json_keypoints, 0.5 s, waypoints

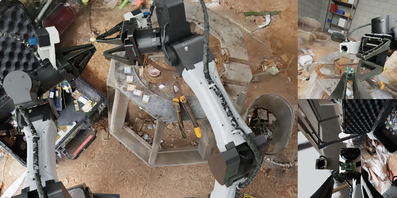R 349 130 491, -2 97 -23, -23 -23 -95, 46. L 347 168 478, 60 -79 12, -78 -54 32, 12. Camera -45 7 1096, 39 2 -92, 4 -100 0
{"right": {"points": [350.7, 13.4, 518.9, 356.4, 137.6, 522.3, 341.1, 122.7, 460.2]}, "left": {"points": [274.8, 262.9, 464.5, 334.6, 159.3, 483.5, 359.3, 176.6, 473.4]}}

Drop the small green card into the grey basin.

{"right": {"points": [355.8, 35.2, 511.9, 362.8, 159.3, 513.0, 347.8, 143.6, 451.7]}, "left": {"points": [274.8, 263.0, 464.9, 336.1, 160.5, 483.5, 358.1, 176.0, 474.5]}}
